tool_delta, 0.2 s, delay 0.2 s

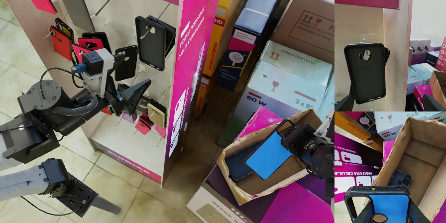R 313 578 202, 9 83 55, 75 30 -59, 45. L -74 450 317, 75 -2 66, 66 0 -75, 88. Camera 809, 0 90 44, 100 0 0

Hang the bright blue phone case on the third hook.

R475455464534513473496 L488538497457497500499
